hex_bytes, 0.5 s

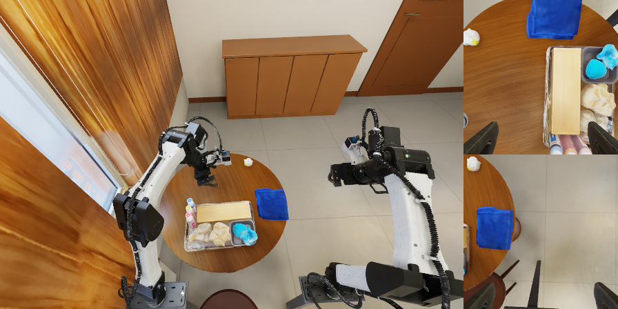R 365 560 384, -4 89 46, 100 1 6, 94. L -85 642 458, 47 88 5, 11 0 -99, 87. Camera 871, -2 75 66, 100 3 0

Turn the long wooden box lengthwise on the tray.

done
